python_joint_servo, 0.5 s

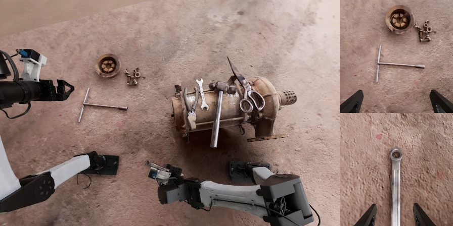R joints 100 106 59 -13 18 23, -25 45 40, 21 53 -82, 95 -31 4, 54. L joints 13 76 98 -83 6 11, 277 427 313, 48 0 -88, 0 -100 0, 95. Camera 82 3 774, 25 3 -97, 5 -100 -2
right.servo_j([1.747, 1.845, 1.035, -0.231, 0.306, 0.393])
right.gripper.move(0.054)
left.servo_j([0.230, 1.334, 1.705, -1.452, 0.105, 0.199])
left.gripper.move(0.095)

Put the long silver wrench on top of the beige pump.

right.servo_j([1.744, 1.886, 1.019, -0.166, 0.305, 0.391])
